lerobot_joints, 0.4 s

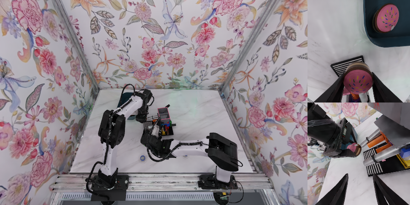R joints 70 107 63 2 43 71, 261 95 123, 83 29 -49, -4 -83 -56, 55. L joints -25 118 98 -66 -3 -105, 377 140 93, 10 2 -100, 98 -16 9, 58. Camera -124 71 882, 63 -1 -77, 0 -100 1
{"right_j1.pos": 70.4, "right_j2.pos": 107.2, "right_j3.pos": 63.4, "right_j4.pos": 2.4, "right_j5.pos": 43.0, "right_j6.pos": 70.7, "right_grip.pos": 58, "left_j1.pos": -24.7, "left_j2.pos": 118.0, "left_j3.pos": 98.0, "left_j4.pos": -65.5, "left_j5.pos": -2.8, "left_j6.pos": -105.3, "left_grip.pos": 62}

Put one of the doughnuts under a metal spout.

{"right_j1.pos": 70.9, "right_j2.pos": 108.2, "right_j3.pos": 63.1, "right_j4.pos": 3.0, "right_j5.pos": 45.5, "right_j6.pos": 71.2, "right_grip.pos": 58, "left_j1.pos": -24.6, "left_j2.pos": 119.1, "left_j3.pos": 99.5, "left_j4.pos": -67.5, "left_j5.pos": -2.1, "left_j6.pos": -105.2, "left_grip.pos": 60}
